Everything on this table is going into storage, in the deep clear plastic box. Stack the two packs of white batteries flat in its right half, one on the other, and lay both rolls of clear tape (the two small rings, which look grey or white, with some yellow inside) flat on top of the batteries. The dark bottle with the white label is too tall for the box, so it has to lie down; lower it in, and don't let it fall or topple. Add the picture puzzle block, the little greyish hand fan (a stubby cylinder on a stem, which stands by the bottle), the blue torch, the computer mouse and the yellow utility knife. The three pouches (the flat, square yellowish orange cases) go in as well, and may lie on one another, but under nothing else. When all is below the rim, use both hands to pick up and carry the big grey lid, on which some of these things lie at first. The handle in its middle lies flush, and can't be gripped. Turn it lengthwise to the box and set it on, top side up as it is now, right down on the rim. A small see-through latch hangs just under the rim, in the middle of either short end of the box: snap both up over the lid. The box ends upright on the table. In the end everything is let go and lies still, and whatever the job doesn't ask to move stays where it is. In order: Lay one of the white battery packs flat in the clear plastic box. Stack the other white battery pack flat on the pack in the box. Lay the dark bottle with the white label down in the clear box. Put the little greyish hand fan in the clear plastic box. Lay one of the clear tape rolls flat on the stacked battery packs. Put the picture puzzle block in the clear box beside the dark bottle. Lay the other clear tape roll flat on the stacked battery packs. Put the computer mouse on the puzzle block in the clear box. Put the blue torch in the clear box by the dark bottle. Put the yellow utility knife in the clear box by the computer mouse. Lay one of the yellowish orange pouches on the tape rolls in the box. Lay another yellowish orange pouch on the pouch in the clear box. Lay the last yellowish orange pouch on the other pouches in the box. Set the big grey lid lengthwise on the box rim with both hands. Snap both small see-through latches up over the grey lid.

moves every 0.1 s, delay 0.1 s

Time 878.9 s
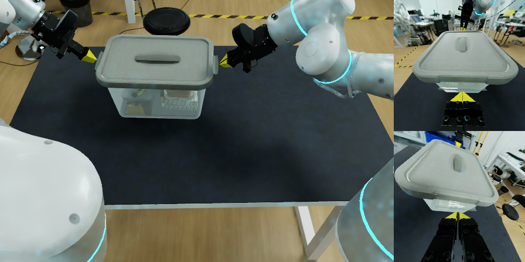C549 R516658453431569521504474597000e638586347 L420657455570572497496500400000e373567339

R497488499 L503490501
R496488499 L504490500
R497490499 L503493500
R498492498 L501496499
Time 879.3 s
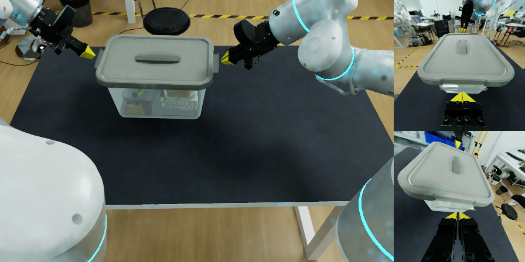C549 R516655453431569521504474597000e639585347 L419654456570572497496500400000e373566339

R500494498 L499498499
R502496498 L497498499
R503497499 L496498500
R503498499 L496498501
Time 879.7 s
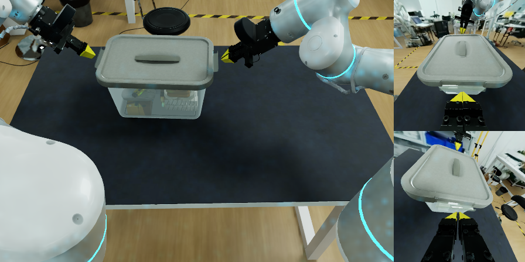C549 R516653453431569521504474597000e639585346 L420653455570571497496500400000e373565339

R502500499 L497500501
R501501499 L498502500
R501502499 L498504500
R501504499 L498505500
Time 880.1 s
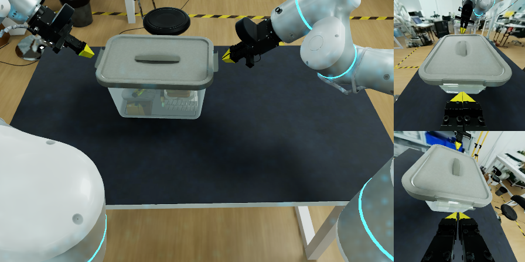C549 R517653453431569521504474597000e639585346 L419653456570571497496500400000e373565339

R502505499 L498505500
R502504499 L498504500
R502502500 L499503499
L499502499
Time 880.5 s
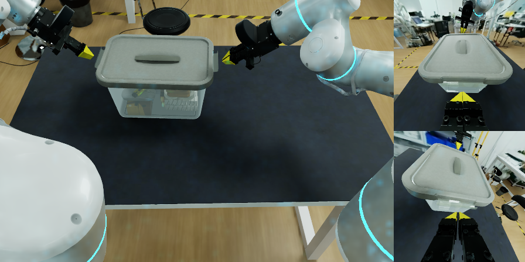C549 R517655453430569521504474597000e639585346 L418654456570571497496500400000e373566339

hold
hold
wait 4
R498505500 L502505500
R497510500 L505510500
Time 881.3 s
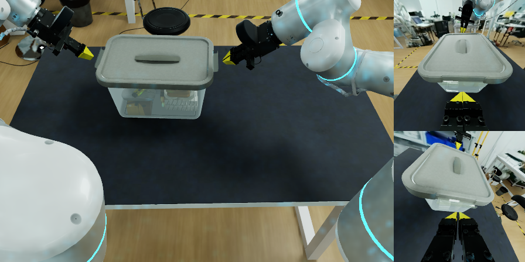C549 R517655453430569521504474597000e639586346 L418655456570571497496500400000e373566339

R493509499 L508509498
R490505499 L511505498
R490498500 L510499499
R492495500 L508495500
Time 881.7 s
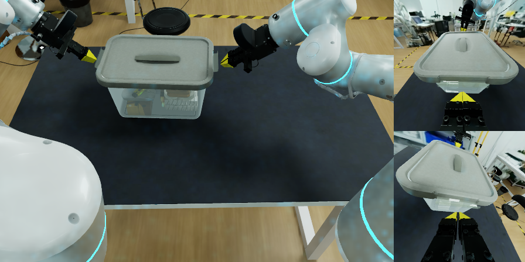C549 R516658453430569521504474597000e639587347 L420658455570571498496500400000e373567339

R494493500 L506492500
R494491500 L505492501
R493490500 L505492501
R492491499 L504492501
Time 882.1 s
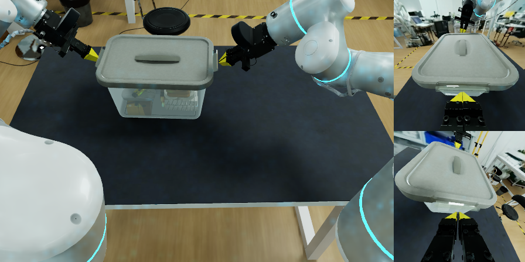C549 R514656453431569521504474597000e638586348 L422656455570571497496500400000e373566339

R493492499 L505492500
R493493498 L505494500
R494495498 L505496500
R495497498 L505497500
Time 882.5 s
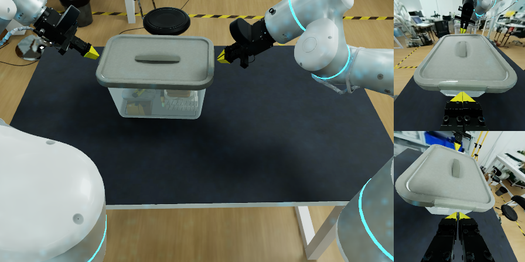C549 R513654453431569522504474596000e638585348 L422654455570571498496500400000e373565339

R500494497500499500514 L501493501500500500514
R503490496500499500506 L497490501500500500506
R507487496501500500525 L493487501500500499525
R510488497501500500522 L489487502501500500522
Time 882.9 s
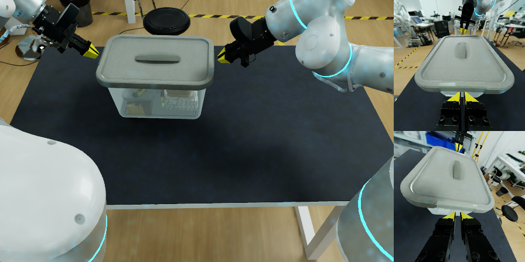C549 R513652452431569521503474597007e638584348 L423652455570571497496500400008e373564338

R511489497500500500540 L487487503501500500540
R511488498500500500528 L488487503501500500529
R511488498500500500540 L488488503501499500540
R511488497500500501529 L488487503500499500529
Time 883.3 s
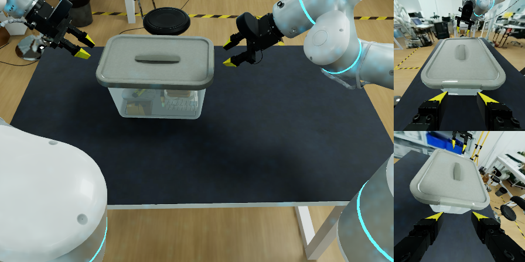C549 R518648451431569521503474596060e640582344 L419648455570571497495500400060e373563338

R507492498500500501516 L491491502500499500516
R504496500 L495496503
L499498501
hold
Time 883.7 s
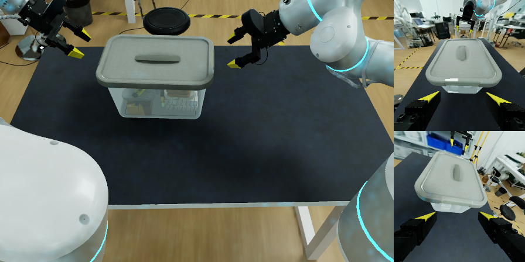C549 R520646451430569521504474597082e642581342 L416646455570571497496500400082e373562337

hold
hold
hold
hold
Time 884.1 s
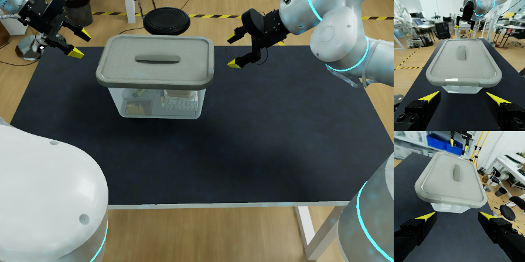C549 R520646451430568521504474597082e642581342 L416645455570571498496500400082e373562337

hold
hold
hold
hold
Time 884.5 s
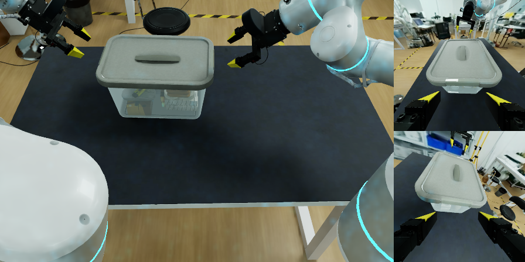C549 R520646451430568521503474597082e642581342 L416645455570571498496500400082e373562337

hold
hold
hold
hold
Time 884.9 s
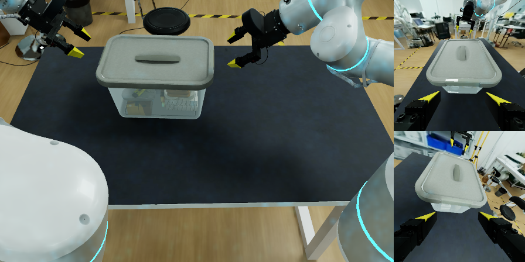C549 R520646451430568521503474597082e642581342 L416645455570571498496500400082e373562337

done
